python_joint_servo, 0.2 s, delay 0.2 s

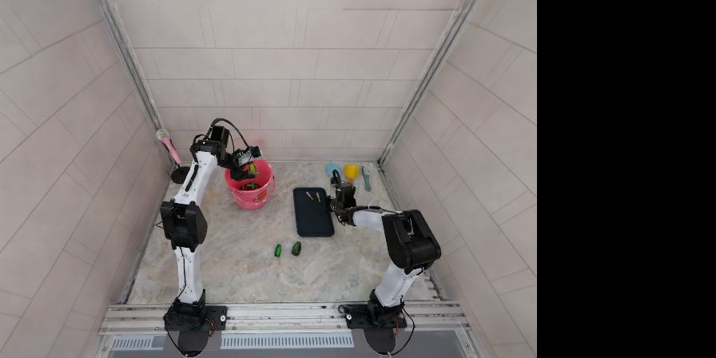R joints 12 104 52 11 4 5, 455 -225 57, 75 7 -65, -9 100 0, 19. L joints -8 121 125 -65 39 66, 475 124 240, 27 -67 -69, 96 16 22, 60. Camera -127 66 892, 65 -1 -76, -1 -100 0
right.servo_j([0.206, 1.810, 0.901, 0.194, 0.074, 0.082])
right.gripper.move(0.019)
left.servo_j([-0.145, 2.108, 2.177, -1.134, 0.673, 1.154])
left.gripper.move(0.060)

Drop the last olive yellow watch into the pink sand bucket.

right.servo_j([0.232, 1.854, 0.946, 0.191, 0.100, 0.104])
right.gripper.move(0.027)
left.gripper.move(0.078)
